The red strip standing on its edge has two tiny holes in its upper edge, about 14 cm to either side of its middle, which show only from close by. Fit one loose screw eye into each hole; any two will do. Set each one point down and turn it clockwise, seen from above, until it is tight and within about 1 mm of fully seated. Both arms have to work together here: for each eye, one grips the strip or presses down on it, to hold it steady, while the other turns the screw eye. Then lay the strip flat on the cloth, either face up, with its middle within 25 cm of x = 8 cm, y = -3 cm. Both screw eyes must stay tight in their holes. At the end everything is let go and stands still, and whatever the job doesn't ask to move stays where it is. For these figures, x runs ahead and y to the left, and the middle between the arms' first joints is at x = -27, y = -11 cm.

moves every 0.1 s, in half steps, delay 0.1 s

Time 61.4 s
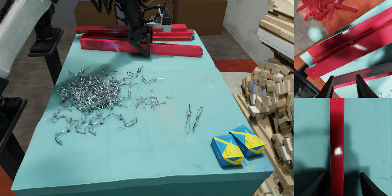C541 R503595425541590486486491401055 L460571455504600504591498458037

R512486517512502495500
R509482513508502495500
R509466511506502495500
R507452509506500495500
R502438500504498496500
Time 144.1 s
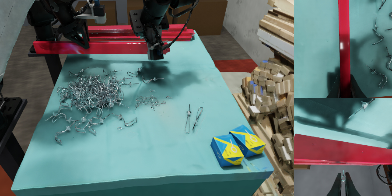C541 R498575411474579556407494465007 L452583411538592499500499400015

R498516498
R498516496
R500518496
R500514496
R500512496
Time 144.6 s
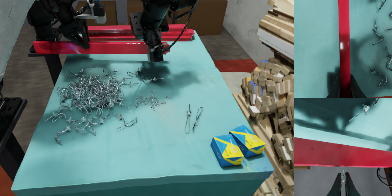C541 R498576411474579556407495465007 L452583411538592499500499400015

R498512496
R498512496
R498512496
R497510494
R499508494
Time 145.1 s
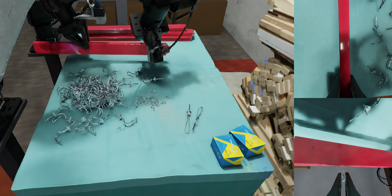C541 R497578411474578556407494465007 L451584411537593499499499400015

R502502496 L504494500
L506494499
R502496502 L506494499
R502494502 L506494499
R502494502 L506494497
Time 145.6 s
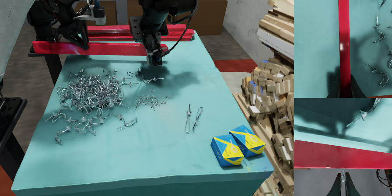C541 R497579410474578556407494465007 L451584411537593499499500400015

R500494500 L504494498
R500494500 L504494498
R500494500 L502496498
R500494500 L502496498
R500494500 L502496498
R502494500 L502496500
R502494500 L502496498
R502494500 L502496498
R502496500 L502496500
R502496500
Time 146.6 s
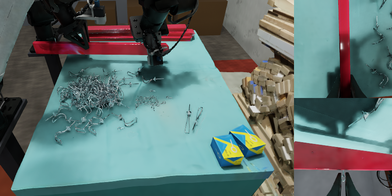C541 R497578410475579556407495465007 L452584411538593499500499400015

hold
hold
hold
hold
R500500502500500500529
R500500502500500500529
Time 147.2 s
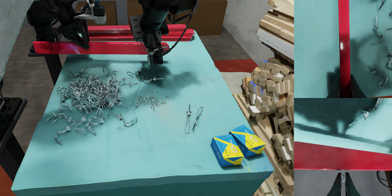C541 R497578410475579556406495465018 L452584411538592499500499400015

R500500500500500500517
hold
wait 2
R498502502487496495500 L500504498
R498502504477490488500 L500510498
R498502504466486483500 L500520500
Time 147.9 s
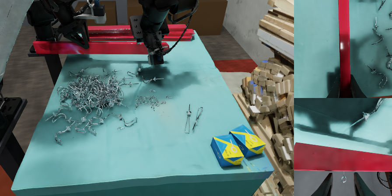C541 R499577410478581554407498465035 L452583411538592499499499400015

R490512503458482486500 L500528500
R482528496455484490500 L498538502
R481544486453488496500 L493546507
R482556480456490502500 L489550511507498505490
R484556479454490500500 L489548511507498505490
